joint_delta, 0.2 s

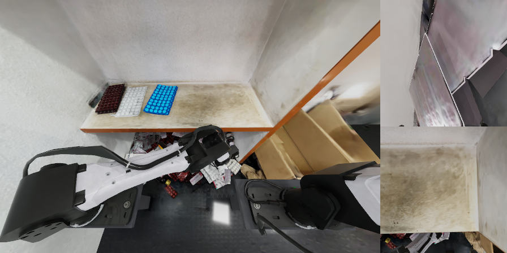R joints 16 79 101 -84 9 14, 281 -175 690, 49 -1 -87, 0 -100 1, 43. L joints -63 202 136 -15 -61 9, 337 -94 44, 82 33 -47, -42 -20 -88, 52. Camera 1 1 688, 58 1 -81, 0 -100 -1

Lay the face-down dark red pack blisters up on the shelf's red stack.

R500500500500500500499 L501523524491500500499
